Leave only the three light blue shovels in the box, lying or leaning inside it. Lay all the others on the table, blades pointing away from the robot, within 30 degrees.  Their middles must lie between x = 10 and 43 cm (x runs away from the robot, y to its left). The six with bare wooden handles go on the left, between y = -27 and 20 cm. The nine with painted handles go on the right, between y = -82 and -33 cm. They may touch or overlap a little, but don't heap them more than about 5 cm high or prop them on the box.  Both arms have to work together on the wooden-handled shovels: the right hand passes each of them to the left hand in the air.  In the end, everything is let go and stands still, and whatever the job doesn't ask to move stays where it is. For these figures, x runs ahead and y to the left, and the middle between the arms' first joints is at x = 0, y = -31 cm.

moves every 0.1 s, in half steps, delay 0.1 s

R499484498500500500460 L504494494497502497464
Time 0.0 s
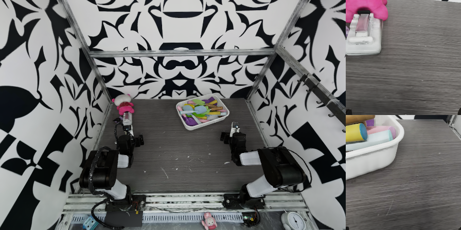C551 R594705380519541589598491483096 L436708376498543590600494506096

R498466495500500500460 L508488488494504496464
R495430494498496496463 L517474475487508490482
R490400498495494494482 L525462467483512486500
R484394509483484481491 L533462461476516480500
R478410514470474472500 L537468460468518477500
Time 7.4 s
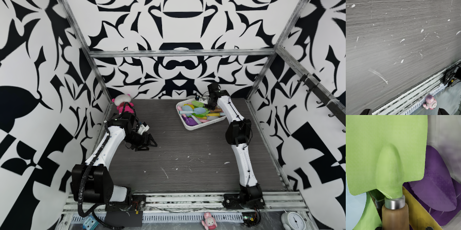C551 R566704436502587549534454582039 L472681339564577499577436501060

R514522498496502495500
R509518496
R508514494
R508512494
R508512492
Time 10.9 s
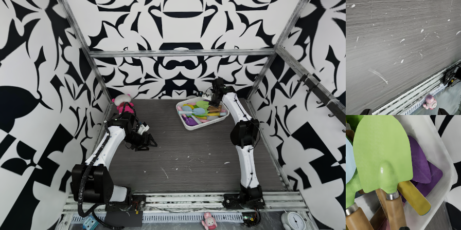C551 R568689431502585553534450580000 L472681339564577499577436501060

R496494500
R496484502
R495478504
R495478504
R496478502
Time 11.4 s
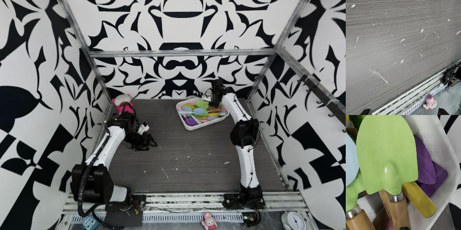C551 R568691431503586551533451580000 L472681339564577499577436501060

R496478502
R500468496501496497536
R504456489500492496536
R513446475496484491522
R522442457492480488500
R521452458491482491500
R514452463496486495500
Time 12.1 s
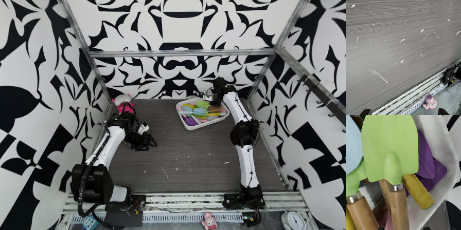C551 R570689429504588548527453584035 L472681339564577499577436501060

R502446475502490499500
R494442481505492502500
R493440484507494501500
R493438485508496503500
R494438487510496502500
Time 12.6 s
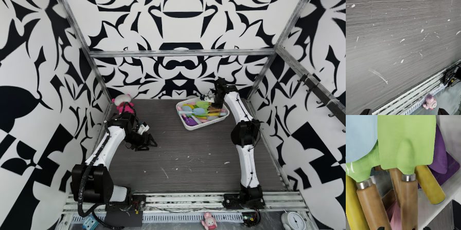C551 R572691426504590544523457587035 L472681339564577499577436501060

R492436488510496502500
R493436490510496502500
R493434490511496504500
R493434490511498504500
R492434492511498504500
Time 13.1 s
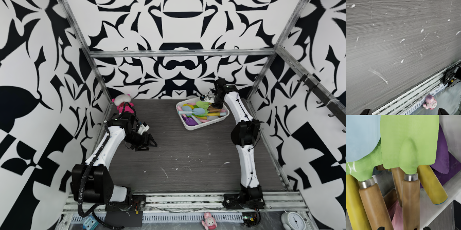C551 R572691426504590543522457588035 L472681339564577499577436501060

R494434492511498504500
R494434492512498503500
R492438492510496502500
R494440492510496502500
R494438492512498503500
R492442492510498502500
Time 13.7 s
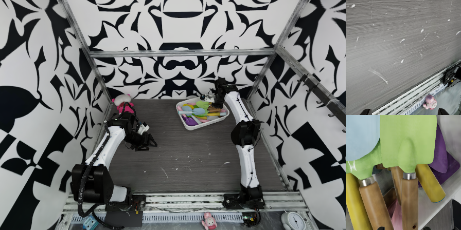C551 R572690425504590543522457588035 L472681339564577499577436501060

R493442494510498502500
R494436496512498503500
R493444494511498504500
R492450492510498502500
R492450492510498502500
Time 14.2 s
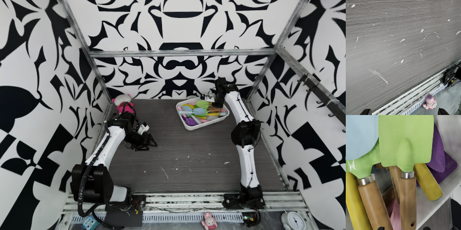C551 R572689425504590544522457587035 L472681339564577499577436501060

R493448494510498502500
R494442496512498503500
R492440497512498503500
R492440497512498503500
R494440496512498503500
R494440496512498503500
R505448498510494509500
R518456501508492514500
R535466504504488524500
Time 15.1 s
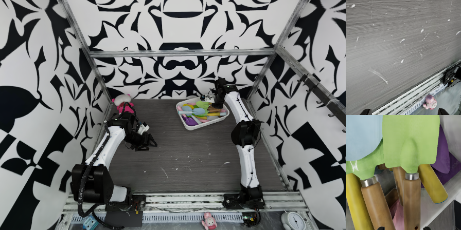C551 R573691425503591542522458588035 L472681339564577499577436501060

R545470508504484533500
R541488513505482535500
R524508515503480531500
R501518513501480526500
R478526514501482517500
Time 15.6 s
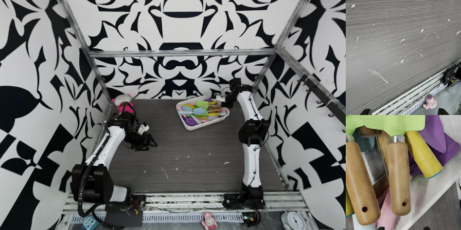C551 R587693427487590541526463589035 L472681339564577499577436501060

R467514515503486512500
R468500516506488508500
R472496517507492506500
R473496514507492506500
R474494510506494504500
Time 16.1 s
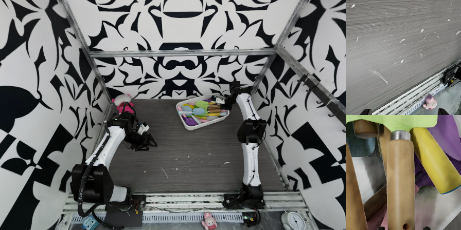C551 R586701430481590539524466591035 L472681339564577499577436501060

R474494510506494504500
R475500507503494503500
R476506506502494504500
R478504505502494504500
R480496504503494503500
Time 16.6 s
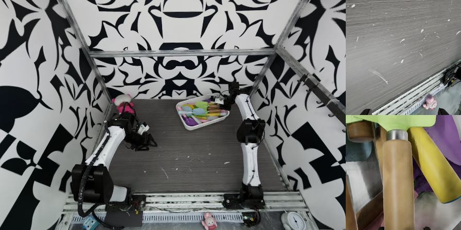C551 R585703431481590539524465591035 L472681339564577499577436501060

R479484503503494503500
R479478503504494505500
R478478501503494503500
R479480498503494503500
R479478496503494503500
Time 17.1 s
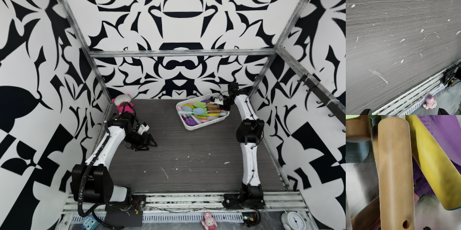C551 R585705432481590540524465591035 L472681339564577499577436501060

R479478496503494503500
R481478497503494503500
R479474498503494503500
R479474498503494503500
R479474498503496503500
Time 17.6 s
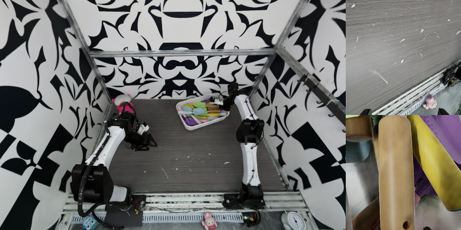C551 R585705432481590539524465591035 L472681339564577499577436501060

R479476498503496503500
R479478496503496503500
R481478496503494503500
R481478496503494503500
R479470498503494503500
R479470498503496503500
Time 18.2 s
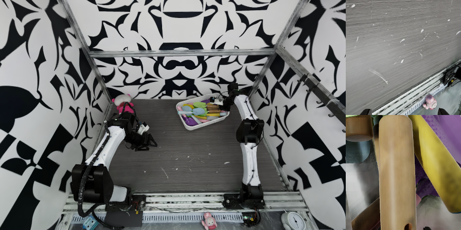C551 R585706432481590539524466591035 L472681339564577499577436501060

R481470497504496505500
R481476496503496503500
R480478494502494504500
R481472496503494503500
R479468498505494502500
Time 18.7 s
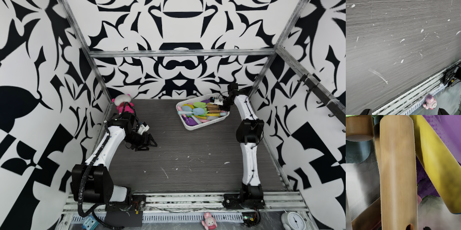C551 R585706432481590539524466591035 L472681339564577499577436501060

R479468498506496504500
R481468497504496505500
R481468497503496503500
R481464496505494502500
R481466496503494503500
R481470496503494503500
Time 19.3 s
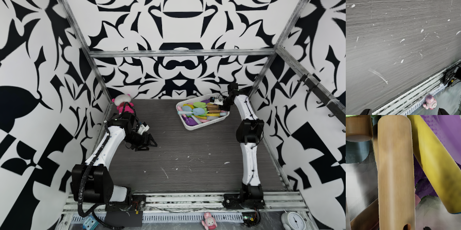C551 R585706432481590539524466591035 L472681339564577499577436501060

R481468496503496503500
R481470497503496503500
R481470497503496503500
R472468495503494503500
R462468493503494503500
R455466492503496503500
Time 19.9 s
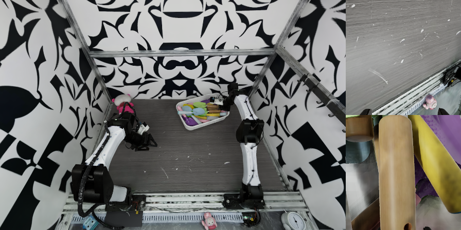C551 R585706432481590539523466591035 L472681339564577499577436501060

R453464493503496503500
R458458495506498504500
R464452498506500504500
R466450498505500502500
R465444500507500501500
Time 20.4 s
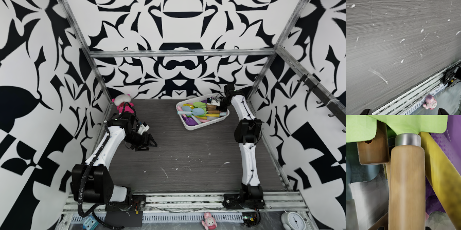C551 R580707432479590538522467592035 L472681339564577499577436501060

R464450498507498501500
R473468494
R483474492
R489474494
R490474493
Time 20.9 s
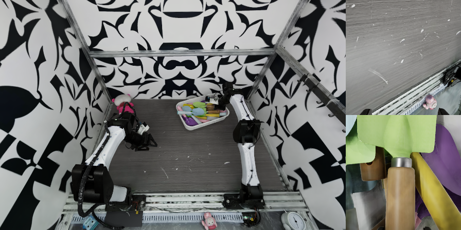C551 R576704432479589540521465591035 L472681339564577499577436501060

R490474493
R490474493
R490474493
R490474493
R490474493
R490474493
R490474493
R490474493
R490474493
R490474493
R490474493
R490474493
R490474493
R490474493
R490474493
R490474493
R490474493
R490474493
R490474493
R490474493
R490474493
R490474493501502502465
R490474493501502502465
R490474493501502502478
R490474493501500502478
R491474495503500501478
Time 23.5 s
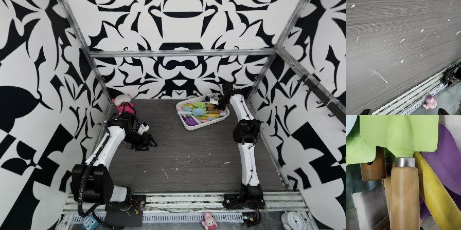C551 R576704432479590539522465591023 L472681339564577499577436501060

R490470498
R491468500507500501490
R491446504514500502490
R489426509521500504490
R489384505525500502490
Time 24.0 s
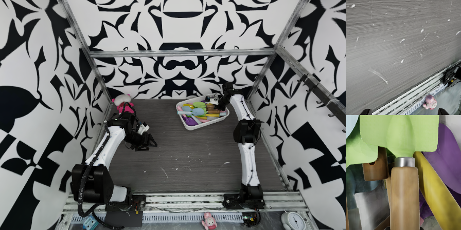C551 R576704432479589539522465591023 L472681339564577499577436501060

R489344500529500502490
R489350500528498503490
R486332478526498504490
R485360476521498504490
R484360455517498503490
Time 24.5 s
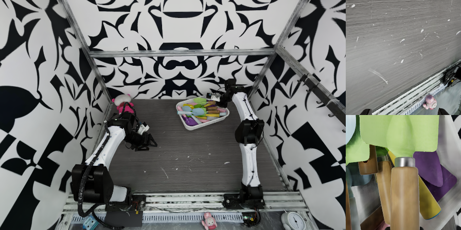C551 R576692431479587545523459588023 L472681339564577499577436501060

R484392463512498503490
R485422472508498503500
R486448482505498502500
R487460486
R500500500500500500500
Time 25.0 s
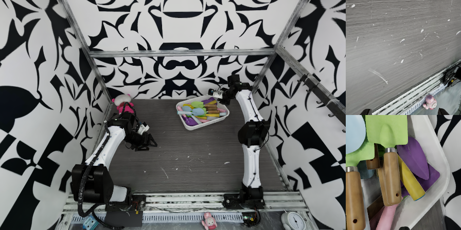C551 R576682427479585548523457587000 L472681339564577499577436501060

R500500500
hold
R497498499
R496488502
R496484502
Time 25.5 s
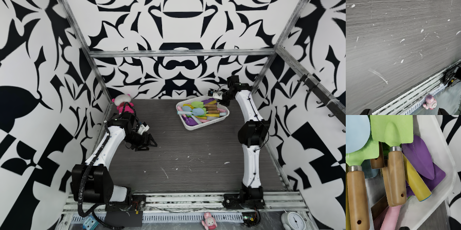C551 R576684427479586546523458588000 L472681339564577499577436501060

R497482503
R495482502
R496496500505498496538
R495510498503498492538
R497536503503494481523
R493536514508490474500
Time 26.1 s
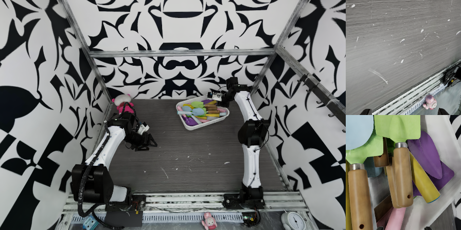C551 R577689426481588543522461589037 L472681339564577499577436501060

R491530524513488470500
R490528531512490477500
R493526534511494486500
R497530532508496492500
R498522529508496494500
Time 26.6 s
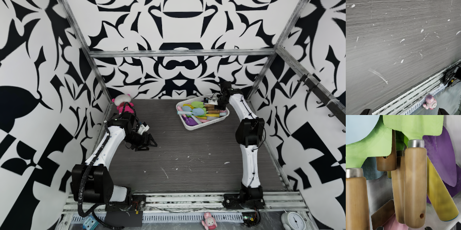C551 R575699429490589543514458590037 L472681339564577499577436501060

R496510526507496497500
R496506521507498497500
R495510518
R495510513
R494508516
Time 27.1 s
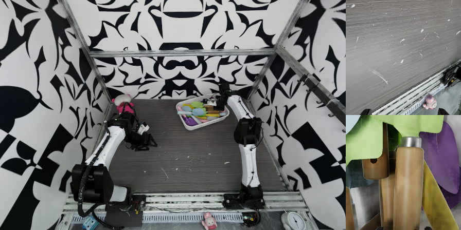C551 R576704432491589545513456589037 L472681339564577499577436501060

R494508516
R493504514
R493496510
R492490508
R492490508
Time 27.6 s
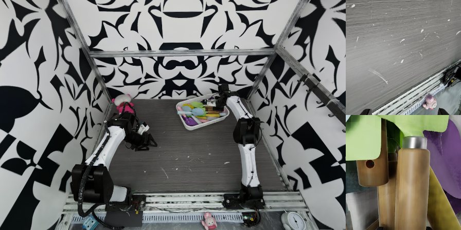C551 R576706433491589545513456589037 L472681339564577499577436501060

R492490508
R492490508
R492490508
R492490508
R492490508
R494490507
R494490507
R494490507
R494490507
R496490506
R496490506
R496490506
R494490507
R494490507
R496492506
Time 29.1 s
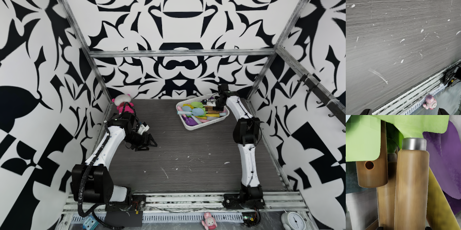C551 R575706433492589545512456589037 L472681339564577499577436501060

R495492504
R495492504
R495492504
R496492506
R495492504
R495492504
R496492506503498501463
R495492504503498501463
R497494503503498501477
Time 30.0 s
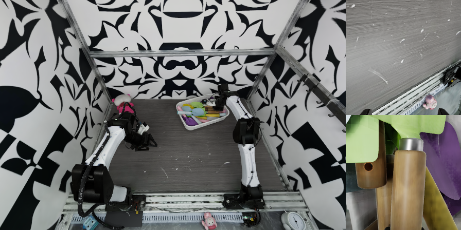C551 R575705434491588546512455589024 L472681339564577499577436501060

R500498500501500502477
R500498500501500502477
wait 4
R499476503503500501490
R500454504505500502490
R499410507512500503490
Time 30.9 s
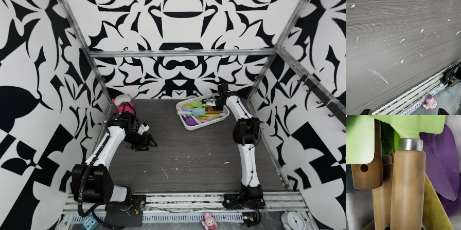C551 R575705434491588547511454588024 L472681339564577499577436501060

R499374507519500503490
R498360475512500503490
R496356443505500502490
R496394438
R496410451
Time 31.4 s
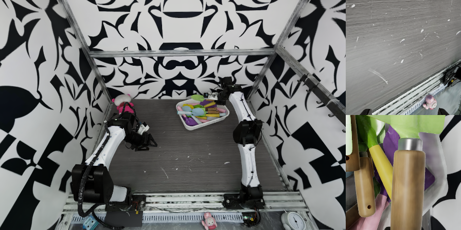C551 R575688434491585552511449585024 L472681339564577499577436501060

R496428471505500502490
R496446482505500502490
R498452486
R498452486505500502490
R497450488508500503490
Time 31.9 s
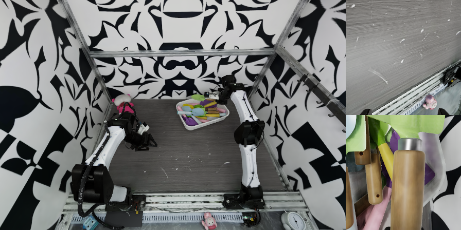C551 R575684431491586551511450586024 L472681339564577499577436501060

R497450488508500503490
R498450490508500503490
R497446493510500502490
R497444493510500502490
R497444493510500502490
R497444493510500502490
R497444493510500502490
R497444493510500502490
R497446493510500502490
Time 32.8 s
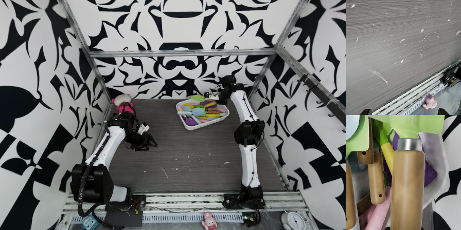C551 R575684430491586550511451586024 L472681339564577499577436501060

R498452495508500503490
R498470496
R497492497
R498508495
R498508495
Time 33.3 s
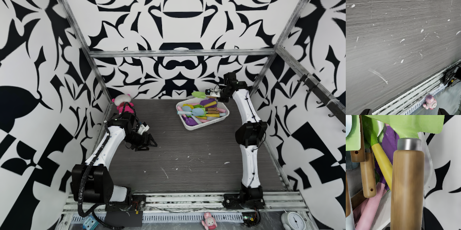C551 R575677430490583555511446584024 L472681339564577499577436501060

R498508496
R498508496
R498508496
R497508497
R497506499
R492508492497502503490
R489508485498502505490
R474508466497506517490
R461502452498508525490
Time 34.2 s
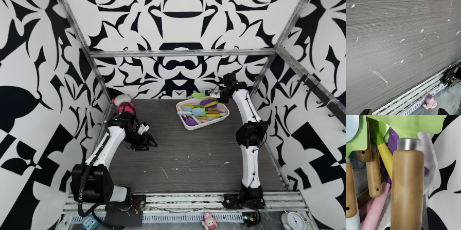C551 R574679426490585551512450586023 L472681339564577499577436501060

R442492438501514541490 L504494500505496491500
R430488432503518551490 L509486500508494483500
R420490424498522564490 L520476500518488466500
R415494422494526575490 L528466499528482450500
R413500423488526580490 L534466502533480441500
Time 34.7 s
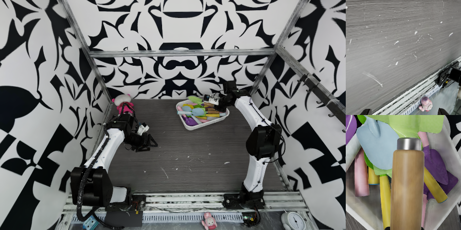C551 R564679409475583549531459586023 L473681338570572504572430501060

R413504423482526582490 L537464510535482441500
R413502427478524582490 L536466521533484446500
R415502426473522582490 L531468526532486449500
R416500426468520580490 L527468525531486456500
R418500425465518579490 L525466522529488461500
